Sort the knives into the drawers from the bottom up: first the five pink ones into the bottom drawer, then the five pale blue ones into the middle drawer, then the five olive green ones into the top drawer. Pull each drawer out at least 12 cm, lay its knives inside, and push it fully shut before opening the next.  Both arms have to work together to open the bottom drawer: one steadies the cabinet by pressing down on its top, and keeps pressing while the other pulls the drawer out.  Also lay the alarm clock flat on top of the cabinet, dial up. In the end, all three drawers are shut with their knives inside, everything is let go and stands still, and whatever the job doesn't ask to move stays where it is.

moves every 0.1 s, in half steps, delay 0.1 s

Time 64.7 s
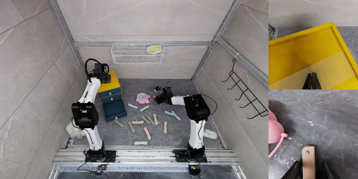C550 R553718404463572559584499554042 L442662412499574568600500502000

L500524489491500499500
L500524489491500499500
L500524489491500499500
L500524489491500499500
R499500498500500500468 L500524489491500499500
R499500498500500500468 L500524489491498499500
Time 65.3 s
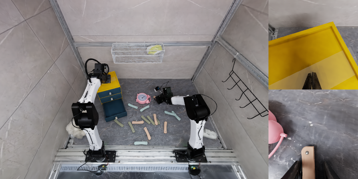C550 R554718404463572559585499553026 L442662412499574568600500502000

R499500498500500500484 L499524487491498499500
R499500498500500500489 L499524487491498499500
R499502498500500500489 L500524489491500499500
R499502498500500500489 L500524489491500499500
L500524489491500499500
R499500498 L500524489491500499500
R503480486493500499490 L500524489491500499500
R507458475485500495490 L500524489491500499500
R506424478488498496490 L500524489491498499500
R502392484495498498490 L497524488491498499500
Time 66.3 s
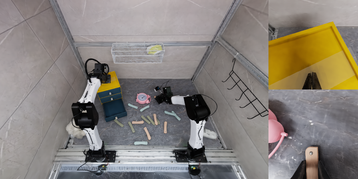C550 R554717403465576555585501553022 L442662412499574568600500502000

R476380479504490498490 L500524489491500499500
R454386467506482498490 L500524489491500499500
R421408444502470495490 L500524489491500499500
R401426428501464491490 L500524489491498499500
R384432418501458491490 L500524489491498499500
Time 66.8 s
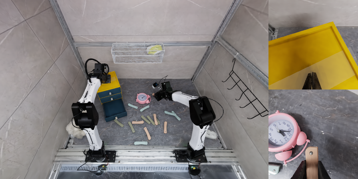C550 R542700397459575551578500562022 L442662412499574568600500502000

R374430416503454492490 L500524489491500499500
R370426415506454493490 L500524489491500499500
R369424418508454494490 L500524489491500499500
R368430416509454496490 L500524489491498499500
R368440416508454494490 L500524489491498499500
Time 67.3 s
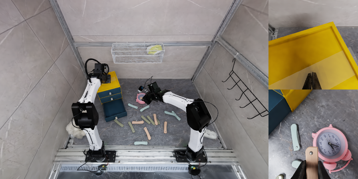C550 R515692382449576539557497582022 L442662412499574568600500502000

R363456416506452493490 L500524489491500499500
R358476414505450491490 L500524489491500499500
R351494408505448491490 L500524489491500499500
R346498399506444493490 L500524489491500499500
R335492421515442505490 L500524489491498499500
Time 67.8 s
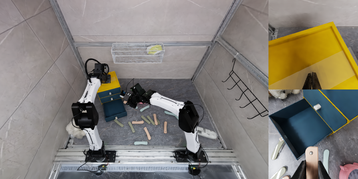C550 R478683364437574524525489596022 L442662412499574568600500502000

R329486443521440515490 L499524487491498499500
R353518500525446524490 L500524489491500499500
R378552544527454530490 L500524489491500499500
R418588579525468529490 L500524489491500499500
R445600603525482529490 L500524489491500499500
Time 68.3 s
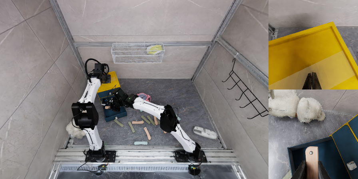C550 R447691361423563511496478597022 L442662412499574568600500502000

R474590578517490521490 L500524489491500499500
R489570546511492515490 L499524487491498499500
R493536516506492510490 L499524487491498499500
R496526500505490507490 L500524489491498499500
R496520495502492504490 L500524489491500499500
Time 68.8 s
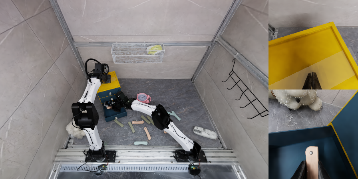C550 R446708372420558513496473596022 L442662412499574568600500502000

R500522496501492502490 L500524489491500499500
R500520496500494500490 L500524489491500499500
R502518495500494500490 L500524489491500499500
R502518495 L500524489491500499500
R502518495 L500524489491498499500
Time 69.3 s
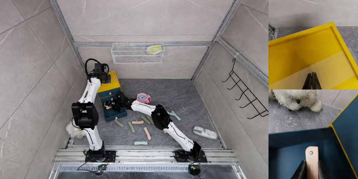C550 R445709372419557513496472596022 L442662412499574568600500502000

R503516497 L499524487491498499500
R501510497 L497524488491498499500
R503504501 L500524489491500499500
L500524489491500499500
L500524489491500499500
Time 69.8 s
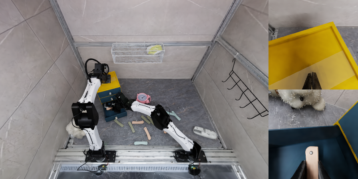C550 R445711371419558511493473596022 L442662412499574568600500502000

L500524489491500499500
L500524489491500499500
R500498500500500500514 L500524489491500499500
R500498500500500500512 L500524489491498499500
R507472495496500495508 L499524487491498499500
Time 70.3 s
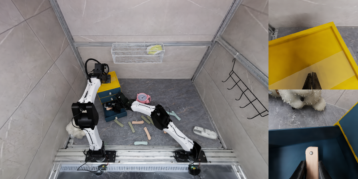C550 R445711370419558510493473596033 L442662412499574568600500502000

R514448492492502490500 L499524487491498499500
R531424485484510483500 L501510480487500501500
R543402484482518477500 L502496473483502501500
R558374457476524473500 L506448478487506501500
R565336432475528471500 L509400490498508501500
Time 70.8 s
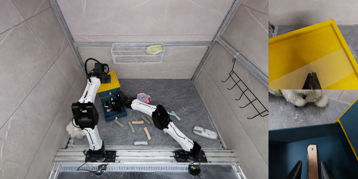C550 R449708369425566508493481598033 L442662410499577564600500502000

R565300412479530481500 L523396473505520502500
R561282397484530492500 L541390457516532502500
R586310399486534497500 L566420425517544504500
R612350410484540498500 L589430407519554503500
R644398436484546498500 L607440404523560503500
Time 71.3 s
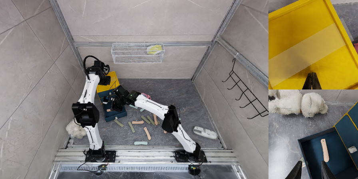C550 R462675349433574510507494600033 L447663394505589545599501486000

R653420456488550503500 L619448416525566503500
R667436474494554507500 L617468432524568501514
R668436489498556512500 L613480444524568501507
R673444500502558516500 L618496451524572501509
R672456502505558517500 L626506454524576501500
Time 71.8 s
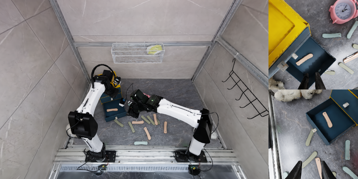C550 R492669339439577519531501595033 L465670372517594530587500451009

R674470502506558515500 L633518460523580499512
R671478501506558515500 L634526468525580498509
R675476504508562514500 L633536475526578496513
R680478506510564513500 L632548478526578496508
R684478506512568512500 L629560481523574497512
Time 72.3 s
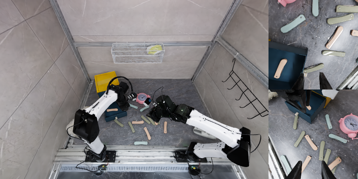C550 R530667336444571543563503577033 L487689351519598506548496412028

R692486503510570509500 L626566485521570498508
R692494494510572504500 L612554495522560495511
R690500488510572502500 L601542499522550491507
R683502481512572502500 L585520512522536486500
R677504479513574501500 L576506521524526484500
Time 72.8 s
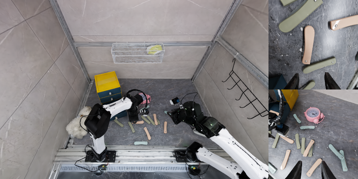C550 R567664337465562570591503542033 L501707338509599491512490401042

R672504476516576498500 L565490532525516481500
R670502477518578497500 L557478539526510479500
R651506479515574494500 L550474542525506477500
R628506475512564493500 L550472542525504477500
R590504476508546494500 L550472542525504477500
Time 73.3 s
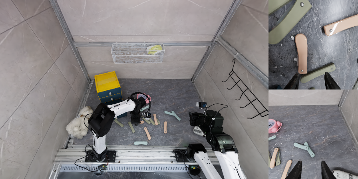C550 R600664333509553584599501489033 L503709337508599491507491401042

R569502478507536495500 L549470540523502477500
R540496486507520495500 L546472537522502480500
R518492491507508495500 L540472533520502481500
R504490494507502495500 L532472530517502484500
R502488495507502495500 L524474527514500488500
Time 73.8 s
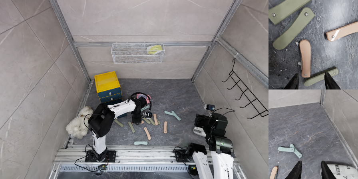C550 R608666331522553582597500474033 L507708340513599497505496400042

R505488496507502497500 L516482517510500492500
R505488496507504497500 L508492510505500496500
R505490496506502498500
R503494497
R504496498
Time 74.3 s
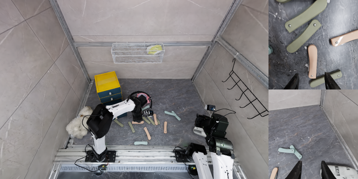C550 R608665331522551583597500474033 L509706342517599501505500400042

hold
hold
hold
hold
hold
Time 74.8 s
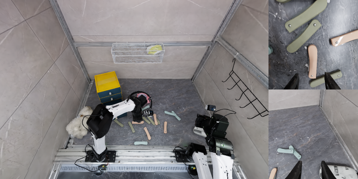C550 R609665331523550583596499474033 L509706342517599501505501400042

L508510508503500497500
L518520517508500492500
L516546513504502494500
L508572503500502500500
L498584490493502505500
L494588485490500508500
L494570485492500508500
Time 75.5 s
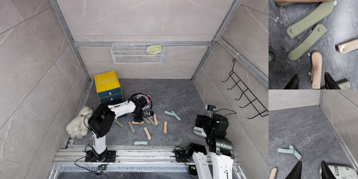C550 R609665331523550583597500474033 L511713344519598503504503400042

L493554488493500505500
L494540490495500504500
L492534490495498504500
L491532489493498505500
L490532487493498505500
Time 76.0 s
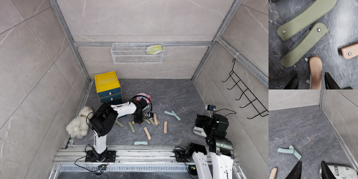C550 R609665331523550583597500474033 L511716344519598504504503400042

L488532488492498506500
L488532488492498506500
L491526489493500505500
L494516492
L498504496
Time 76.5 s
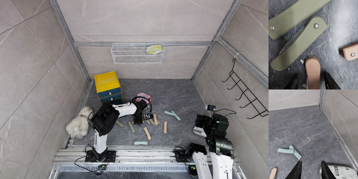C550 R609665331523550583597500474033 L510719342517599501504500400042

hold
hold
hold
L499502498498500501468
L499502498498500501468
L498502496498500501483
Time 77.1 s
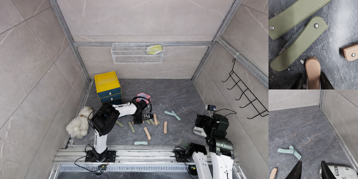C550 R609664331523550583597500474033 L510719342517599501504501400025

L498502496498500501489
L498502496498500501489
L498502496498500501489
L498502496
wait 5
L485476485492500508490
L473450472488500512490
L475414482494500511490
L486382502506502504490
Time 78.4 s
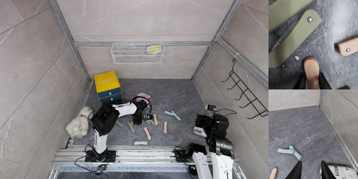C550 R609664331523550583597500474033 L506718338511599495504494400022

L464362523520500501490
L431358533529498501490
L389372541532492509490
L361386555533486512490
L350400577538478513490
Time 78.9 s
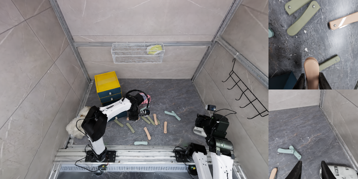C550 R609664331523550583597500474033 L495697343510599506509505401022

L349410591539474510490
L365448614539470505490
L383478635539468501490
L417526638534474499490
L443568634528480499490
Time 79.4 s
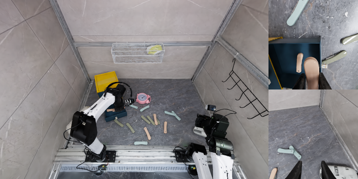C550 R609664331523550583597500474033 L470690360504598521530519406022

L469590588518490501490
L482588551512498502490
L490550528512500502490
L491524525513500501490
L493500529515500500490
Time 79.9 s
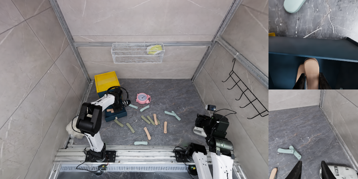C550 R609664331523550583597500474033 L464711367501598519535517408022

L492490527513500501490
L494484526513500501490
L494484526512500502490
L493484525512500502490
L492484523512500502490
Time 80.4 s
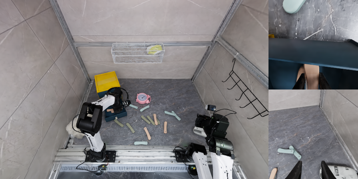C550 R609664331523550583597500474033 L464712367502598520535518408022

L492486523512498502490
L494486518509498501490
L496488512507500501490
L499488507
L500490504
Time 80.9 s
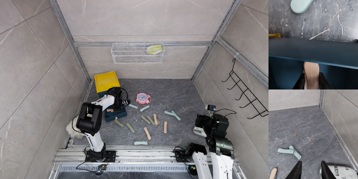C550 R609664331523550583597500474033 L463711369501597523535522409022

L502490504
L502490504
L502490504
L502492504
L501494502
L501496502
